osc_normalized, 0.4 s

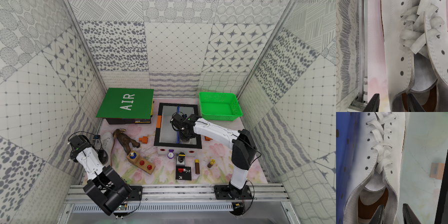R 301 -71 124, 34 -19 -92, 8 -97 23, 26. L 168 479 94, 25 22 -94, 6 -98 -21, 36. Camera -132 80 886, 63 -2 -77, -1 -100 2

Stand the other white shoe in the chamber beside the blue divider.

[-0.001, -0.001, 0.003, 0.000, 0.000, 0.000, 0.44, -0.006, -0.007, -0.070, -0.019, 0.015, -0.009, 0.21]
